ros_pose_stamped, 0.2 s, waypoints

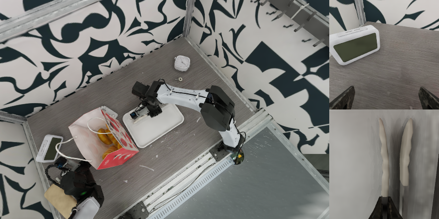R 376 -55 32, 2 24 -97, 100 -3 1, 8. L 380 357 68, 90 19 -40, 22 -98 3, 92. Camera 149 -1 750, 26 -18 -95, -56 -83 0
right_pose: {position: {x: 0.3755, y: -0.0550, z: 0.0318}, orientation: {x: -0.714, y: -0.690, z: -0.090, w: 0.080}}
right_gripper: {position: 0.0078}
left_pose: {position: {x: 0.3805, y: 0.3572, z: 0.0676}, orientation: {x: -0.830, y: -0.100, z: -0.547, w: 0.049}}
left_gripper: {position: 0.0920}

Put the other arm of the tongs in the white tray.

right_pose: {position: {x: 0.3692, y: -0.0463, z: 0.0126}, orientation: {x: -0.708, y: -0.694, z: -0.089, w: 0.101}}
right_gripper: {position: 0.0237}
left_pose: {position: {x: 0.3805, y: 0.3572, z: 0.0677}, orientation: {x: -0.829, y: -0.100, z: -0.547, w: 0.049}}
